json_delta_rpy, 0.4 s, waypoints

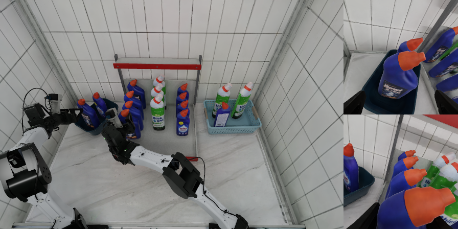R 456 178 205, 100 2 -8, 4 -95 30, 61. L 498 435 201, 87 -32 -38, -22 -93 28, 92. Camera -116 -57 900, 65 1 -76, 1 -100 0

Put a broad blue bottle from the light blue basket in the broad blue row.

{"right": {"position": {"x": -0.7, "y": -2.2, "z": -20.5}, "rotation": {"roll": -0.4, "pitch": 0.3, "yaw": -1.5}, "grip": 0.22}, "left": {"position": {"x": 0.5, "y": 2.1, "z": 1.4}, "rotation": {"roll": 0.1, "pitch": -0.2, "yaw": 0.1}}}
